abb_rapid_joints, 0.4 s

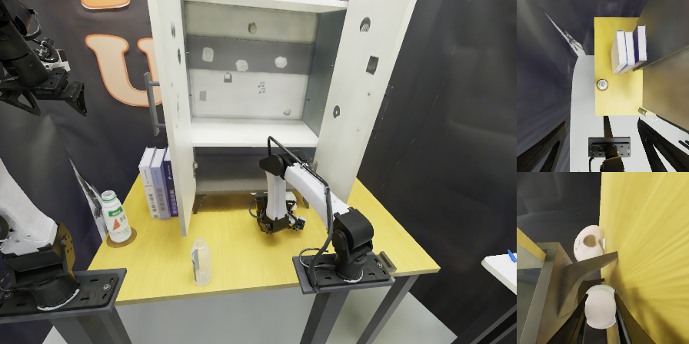R joints 22 170 67 74 74 117, 427 -315 48, 58 -80 -14, -9 11 -99, 31. L joints 14 78 98 -85 7 12, 272 357 494, 45 -2 -89, 0 -100 2, 92. Camera -320 -18 683, 84 -15 -52, -14 -99 7
T_ROB_R: MoveAbsJ [21.6,169.7,67.3,73.9,73.7,116.8], vmax, fine, tool0;
T_ROB_R: g_MoveTo 30.9;
T_ROB_L: MoveAbsJ [13.6,77.6,98.3,-85.3,7.4,12.0], vmax, fine, tool0;
T_ROB_L: g_MoveTo 91.8;

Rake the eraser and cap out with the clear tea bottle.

T_ROB_R: MoveAbsJ [20.1,166.5,59.3,82.6,48.1,115.1], vmax, fine, tool0;
T_ROB_R: g_MoveTo 0.0;
